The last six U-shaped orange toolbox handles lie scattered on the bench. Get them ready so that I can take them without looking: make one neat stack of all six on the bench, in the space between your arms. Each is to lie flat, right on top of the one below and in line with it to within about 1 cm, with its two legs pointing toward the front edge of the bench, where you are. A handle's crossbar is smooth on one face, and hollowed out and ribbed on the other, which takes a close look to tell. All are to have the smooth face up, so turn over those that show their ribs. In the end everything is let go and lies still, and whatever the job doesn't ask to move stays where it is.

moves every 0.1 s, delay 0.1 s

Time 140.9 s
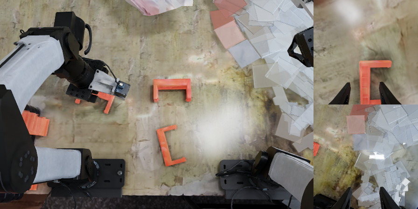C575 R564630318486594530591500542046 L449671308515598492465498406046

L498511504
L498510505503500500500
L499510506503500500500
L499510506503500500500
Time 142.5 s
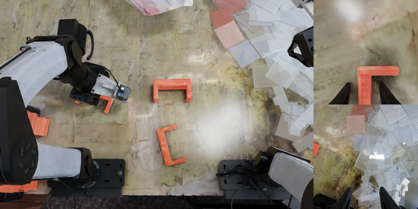C575 R564630318486594530591501542046 L449676308516599494466500406046

L500499500500500500460
L500499500500500500460
L500500500500500500475
L500500500500500500483
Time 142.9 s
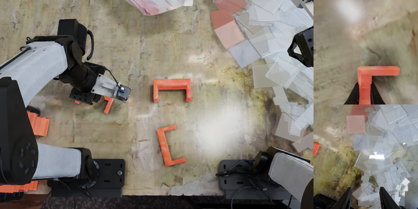C575 R564630318486594530591501542046 L449676308516599494466500406018

L500499500500500500483
L500499500500500500483
R497502509503504502500 L500496500
R495504518506508505500 L500492500
R486506540514517515500 L501482502501498499490
R479505559521525523500 L502472503501497499490
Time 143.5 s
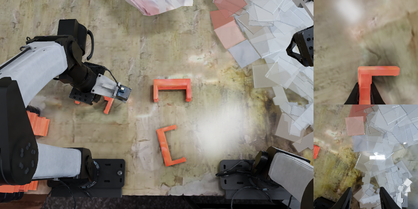C575 R563632320485594532593503537046 L449676308516599494466500406018

R467499571526528533500 L509466514504485495490
R459490577529529541500 L516466522506474491490
R452477571528526549500 L526472529505461483490
R447467564526522554500 L533477536505452477490
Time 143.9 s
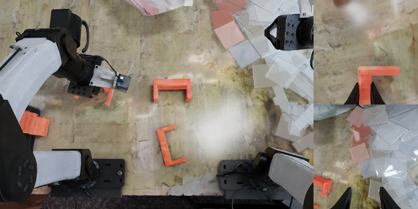C575 R554638335470580552595527513046 L451667312521598502479506402018

R442457547522514558500 L538476543503448471490
R438450532518507561500 L540473549503446467490
R435445509512498562500 L543468547499448461490
R433442491508490561500 L545463544497451457490
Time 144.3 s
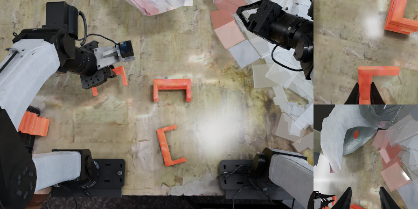C575 R537636345446549568568573502046 L460662321539590518530506405018

R436442469502482556500 L545456540493455453490
R440444454499476551500 L546450536490459451490
R447449443497473541500 L545443531485465448490
R452456438496471533500 L544439525481470446490
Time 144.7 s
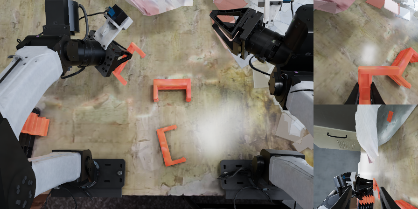C575 R518629335420515558519598501046 L471653330561572533566477428018

R462462449498477523500 L542434516476477445490
R471469463501483515500 L541431508473484445490
R482475480504491509500 L539429498469492447490
R489481491505496505500 L537429490467498450490
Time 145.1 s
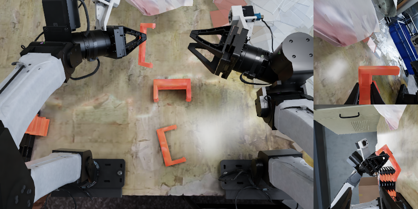C575 R506622321407498538496600493046 L482639334581545536558429459018

R494486497505499503500 L535434482466505456490
R497489499506500502500 L533439477467510462490
R498490499506501502500 L528451480476510473490
R498490500506501501500 L523462485484509482490
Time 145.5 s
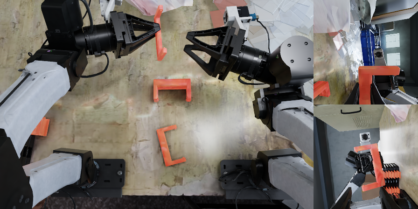C575 R505620319406496535493599493046 L491626329595520524522403493018

R498492500506501501500 L516472491494505489490
R498493500505501501500 L511479496500503494490
R499494501504501501500 L507485499503501496490
R500497502 L505486500505501497490
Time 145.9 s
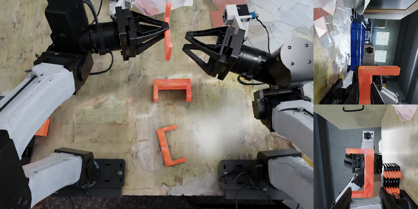C575 R504619318406494534492600497046 L496621326598512517511401506018

R501499503 L504487500506501498490
R501501503 L504489500506501498490
R500502502 L504490500506501499490
R500502502 L503491500506500499490
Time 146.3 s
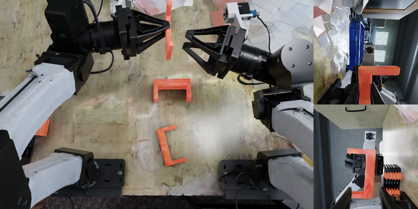C575 R504618319406493535492600499046 L496619326598511517510401506018

R500502501 L502493500504500499490
L500494501503499500490
L500497501
hold
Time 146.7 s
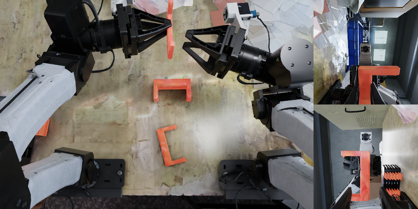C575 R504618319407493535492600498046 L497618326598509516509400502018

hold
L500501502
L500501502
hold
hold
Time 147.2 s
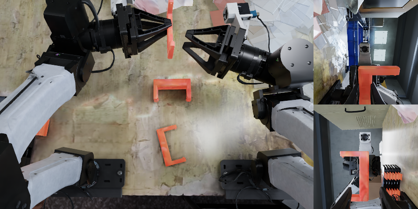C575 R504618319407493535492600498046 L497617326598509517509400501018

hold
hold
hold
hold
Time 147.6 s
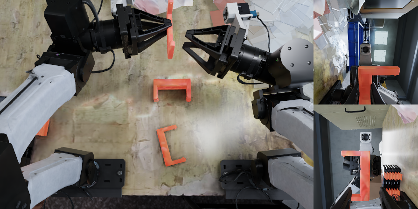C575 R504618319407493535492600498046 L497618326598510517510401502018

hold
R498500500
R495499501499501500500
R491499502
R489498503
R490496504501503500500
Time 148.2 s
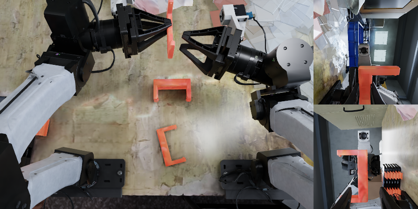C575 R502619319406494534492600496046 L497618326598510517510400502018

R492494505502503500500
R493493505503503499500
R493491505504503500500
R492491504504502500500
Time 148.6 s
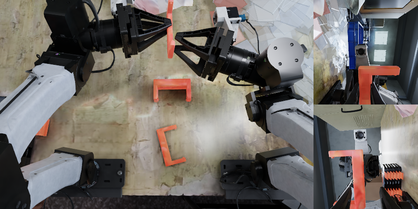C575 R499620319407495535492599493046 L497618326598510517510400502018

R494491503504502500500
R497491504504502500500
R500492504505502500500
R500491503505502500500
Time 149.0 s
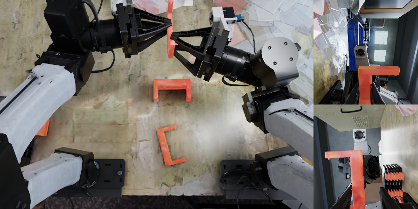C575 R497620319407495536492599493046 L497618326598510517510400502018

R500491503505501500500
R500491502505501500500
R500492501504500500500
R500495500
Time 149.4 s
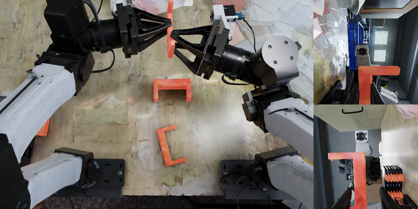C575 R497619320407495537492600495046 L497618326598510517510400502018

R500497500
hold
hold
hold
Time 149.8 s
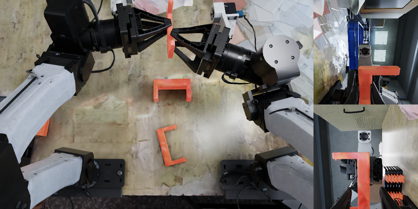C575 R497618320407494537492600497046 L497618326598510517510400502018

R500500499500500500460
R500500500500500500460
R500500500500500500475
R500502500499500500483
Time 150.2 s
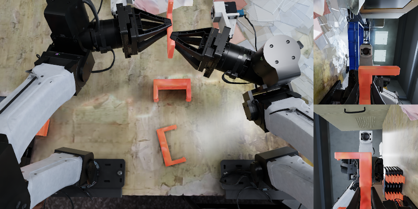C575 R497617320407493537492600498018 L497618326598510517510401502018

R500502500499500500483
R500502500499500500483
R500502500 L500500500500501499529
R500502500 L500500500500501499529
R500502500 L500500500500501499523
R500502499
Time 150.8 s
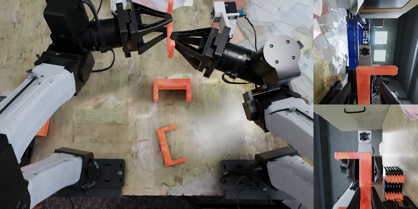C575 R497617320407493537492600498018 L497617326598509517509400501045

R500502500 L499503500
R500502500 L499504500
L496504500
R501501499 L493503500
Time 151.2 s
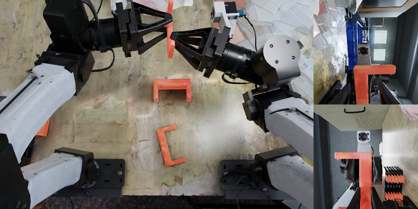C575 R497617320407494537492600498018 L497616326598509516509400500045

R505497499 L485503499499500501500
R509493499 L476503499499499502500
R513489501501500499490 L475506493498499506500
R516485503503501498490 L478507486498500509500
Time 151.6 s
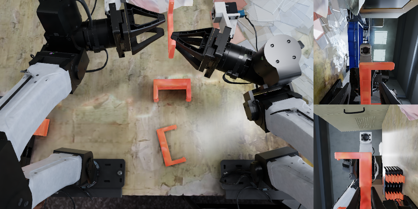C575 R498617320407494537492600497018 L492618327598510517510400502045

R509492513509503490490 L488516472496502517500
R501499522516505482490 L494529462493502524500
R492516527523505471490 L499548447488500537500
R489532530527505462490 L501563435484498547500
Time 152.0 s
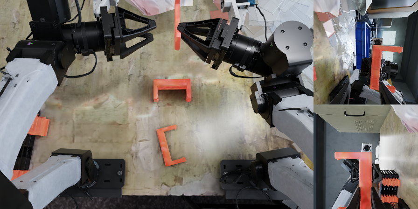C575 R501614324408499540501600506018 L489619322596524517524403502045

R487547526529501454490 L500570428483498554500
R489554521530498449490 L493572430484495558500
R494555511531491446490 L486578434484491561500
R498555503530485445490 L481582438485487564500
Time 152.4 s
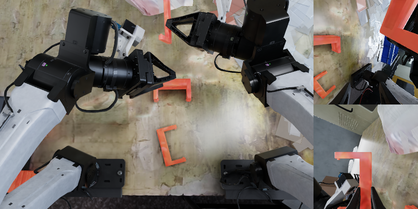C575 R495625332413525543540586531018 L496633300576564507564424506045

R503552494528478445490 L475586444487484564500
R506549487526472446490 L471586451491482564500
R510544479523466448490 L468573467496482553500
R514541475521462450490 L470556479501484542500
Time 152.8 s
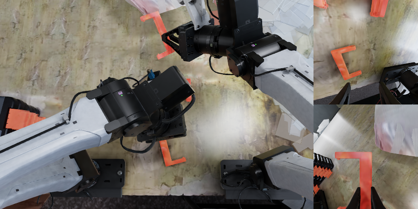C575 R494639331426556537565545561018 L499658277528596495595473512045

R518538470517457453490 L474531495504486525500
R521536466514454455490 L477517501505490516500
R524535464511452459490 L480507504505493510500
R525535463508451462490 L481506503504496509500
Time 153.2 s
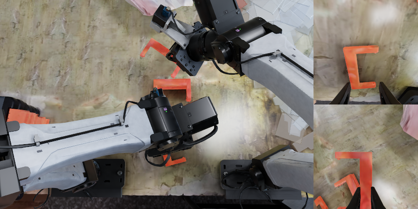C575 R496649324445580523546506589018 L497668274508600496597493522045

R523531469504460471490 L480506501503498509500
R519525476502468478490 L480506500502499509500
R514515484501480487490 L479506500502499509500
R508509490500488492490 L479506499501499509500
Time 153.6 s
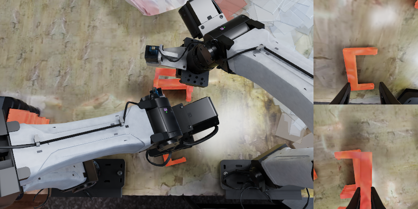C575 R502658316463592511510492599018 L497668274508600498597493525045

R505505492498493496490 L481504499501500508500
R504505492497496497490 L486502499500500506500
R504504492496498498490 L491501499500500504500
R503503492496499498490 L495500499
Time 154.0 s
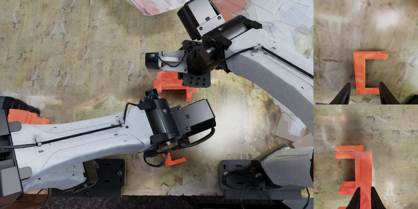C575 R503659316466593511502490599018 L493669274502600499597498525045

R503503492496499498490 L497500499
R503503492496499498490
R503502493497499499490
R501501495
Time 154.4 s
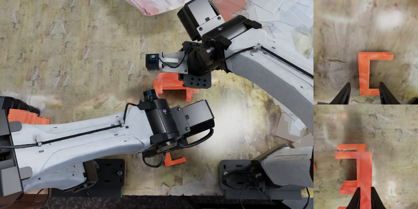C575 R503660315467594509502491600018 L491669274500600499597501525045

R500500497
R500500498
hold
hold
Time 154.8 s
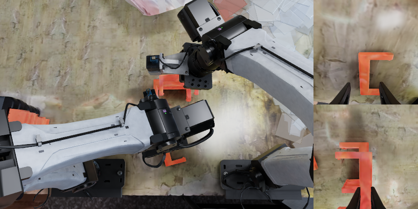C575 R504660314468594507501493600018 L491669274500600499597501525045

hold
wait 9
R497499501 L501500498
R495499501 L501501496
R490501501 L501505494
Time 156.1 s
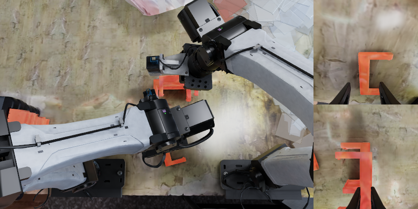C575 R504660314467594507501493600018 L491669274500600499597500525045

R487502501 L501509493
R489502503 L502508495
R493506504 L503509498
R496508506 L504509500
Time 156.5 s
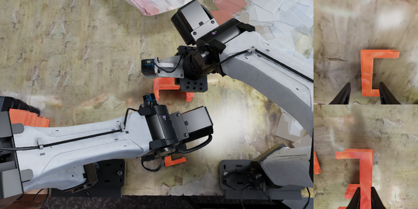C575 R501660313466594507499493600018 L491671272500600499597501524045

R496509505 L503511500
R497511504 L502512499
R498510502 L502511499
R499511502 L502510499
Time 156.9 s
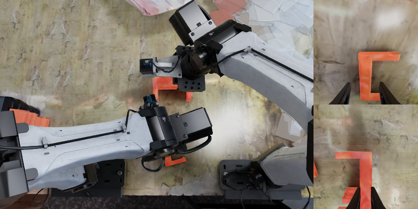C575 R499662313466594507499492600018 L491673272501600500597499525045

R500511502 L502509500
R500510503 L501508499
R500508503 L501506499
R500506503 L501505499
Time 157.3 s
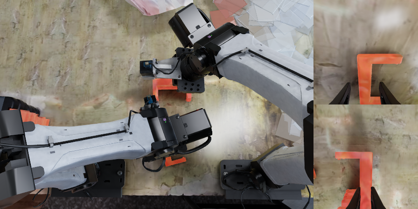C575 R499664313466594507499492600018 L492675272501600500597499525045

R501505503 L500504499
R501505502 L500504499
R501504502 L500504499
R501503501 L500503499
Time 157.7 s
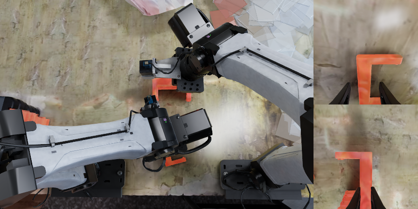C575 R499664314466594507500492600018 L492675272501600500597499525045

R502502501
R502502501
R502502501
R502502500
